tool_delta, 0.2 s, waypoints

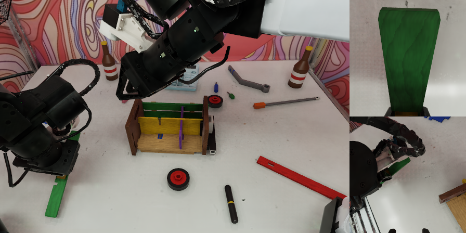R -91 242 330, -69 70 20, 49 25 83, 21. L -257 417 297, -10 94 31, 98 14 -11, 23. Camera 495, -2 68 74, 100 3 0

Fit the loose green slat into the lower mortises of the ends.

R500500500500500500501 L513504490507517524477
